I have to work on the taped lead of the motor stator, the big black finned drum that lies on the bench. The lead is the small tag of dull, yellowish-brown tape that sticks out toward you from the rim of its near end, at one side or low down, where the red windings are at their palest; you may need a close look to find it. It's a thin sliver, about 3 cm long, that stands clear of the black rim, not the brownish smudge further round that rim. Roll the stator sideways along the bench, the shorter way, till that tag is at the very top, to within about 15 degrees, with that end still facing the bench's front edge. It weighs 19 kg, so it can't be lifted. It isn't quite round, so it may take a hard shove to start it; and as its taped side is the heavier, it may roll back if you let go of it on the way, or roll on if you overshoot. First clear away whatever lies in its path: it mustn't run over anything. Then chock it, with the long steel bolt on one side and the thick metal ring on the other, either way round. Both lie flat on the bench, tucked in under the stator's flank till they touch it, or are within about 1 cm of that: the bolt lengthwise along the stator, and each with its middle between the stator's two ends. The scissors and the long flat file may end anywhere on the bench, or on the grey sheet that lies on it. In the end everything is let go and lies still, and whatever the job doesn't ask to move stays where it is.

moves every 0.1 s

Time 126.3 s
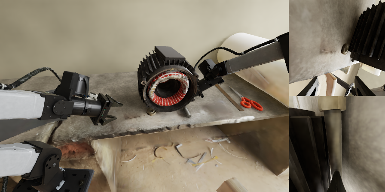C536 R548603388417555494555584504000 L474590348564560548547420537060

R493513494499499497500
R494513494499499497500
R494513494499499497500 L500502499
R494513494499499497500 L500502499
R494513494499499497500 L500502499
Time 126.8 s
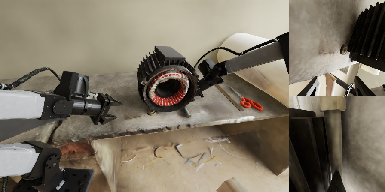C536 R548603388417555494555584504000 L474590348564559549547419536060

R495513494 L500502499
R496512494 L500502499
R496512493 L500502499
R497511493 L500502499
R497511494
R497511493
R497511493
R497511493
R497511493
R497511493
R497511494
R500504496
R503497499
R516490499499499494500
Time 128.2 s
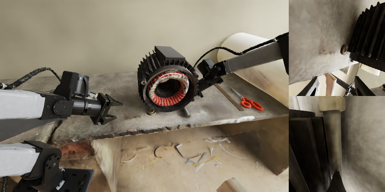C536 R548603388417556493556583503000 L474590348564559549547420537060

R529484499501499490500
R531484499501499491500
R543470499501499489524
R553452502504500488524
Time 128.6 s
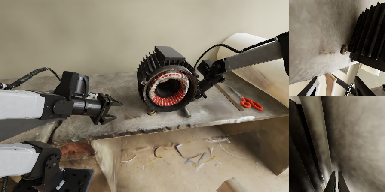C536 R553606385426566489567575503015 L474590348564559549547420537060

R564435504506500486540
R556442503505501489537
R557434501506500488525
R540444498505500493508
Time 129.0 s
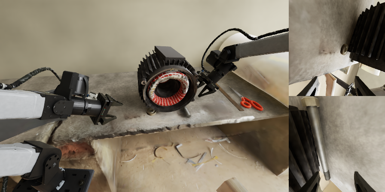C536 R567597387437577491577564504059 L474590348564559549547420537060

R529453497504500497500
R520460497504500501500
R515464500505501503500
R513463503505501504500
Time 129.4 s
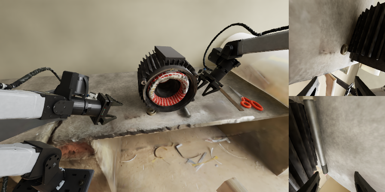C536 R569595385441580489580560505059 L474590348564559549547420537060

R512463504506501504500
R511465504505501504500
R506470504505501504500
R500479502504500504500
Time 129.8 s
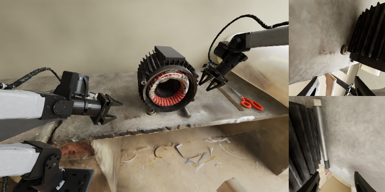C536 R573588386439579493579561507059 L474590348564560549547420537060

R497490500501500503500
R496499499
R497503499
R498503500
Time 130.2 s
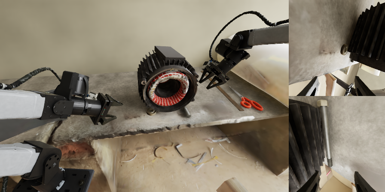C536 R573585386438578493578562507059 L474590348564560549547420537060

R500504501
R500504501
R500504501
R500504501
R500504501
R500504501
R500503501
R500503501
R500503501
R500504500
R500504500
R500503500
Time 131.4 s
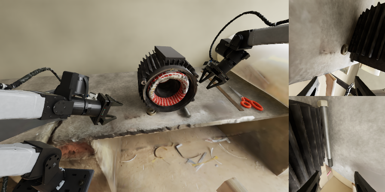C536 R572585386438578493578563506059 L474590348564560549547420537060

R500503500
R500502500
hold
hold
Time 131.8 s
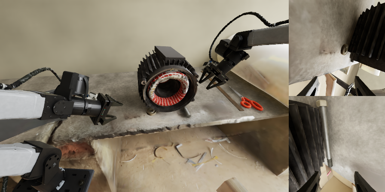C536 R572586386438578493578563506059 L474590348564560549547420537060

hold
hold
hold
hold
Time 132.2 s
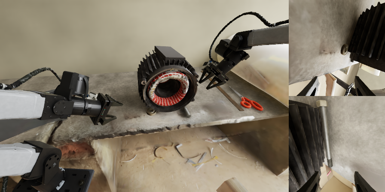C536 R572586386438578493578563506059 L474590348564560549547420537060

done
